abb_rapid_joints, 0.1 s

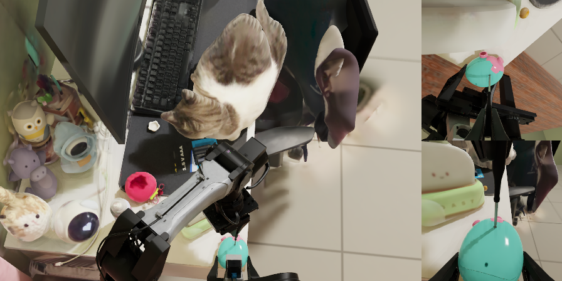R joints 92 115 33 -32 70 114, 154 -54 14, 94 -11 -32, -12 -99 0, 69. L joints -48 114 95 -78 16 -72, 200 -60 111, -28 -10 -95, 41 -91 -3, 8. Camera -115 27 1219, 43 -5 -90, -11 -99 0
T_ROB_R: MoveAbsJ [91.5,114.8,33.2,-32.0,70.0,114.2], vmax, fine, tool0;
T_ROB_R: g_MoveTo 69.1;
T_ROB_L: MoveAbsJ [-47.6,114.0,94.7,-77.9,16.2,-71.8], vmax, fine, tool0;
T_ROB_L: g_MoveTo 8.4;

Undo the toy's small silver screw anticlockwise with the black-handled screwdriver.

T_ROB_R: g_MoveTo 62.9;
T_ROB_L: MoveAbsJ [-50.5,120.6,103.5,-85.5,10.6,-45.2], vmax, fine, tool0;
T_ROB_L: g_MoveTo 0.0;
